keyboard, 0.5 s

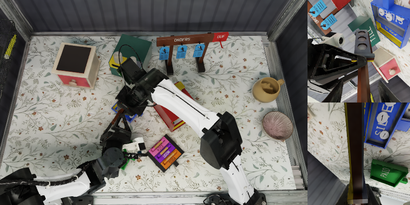R -105 802 316, -50 86 -8, 77 41 -48, 18. L -117 789 273, 6 17 98, -58 81 -11, 52. Camera 928, 1 92 40, 100 -1 0

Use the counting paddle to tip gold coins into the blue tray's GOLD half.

R> x18 L> a6 r4 s8 k7 e11 l2
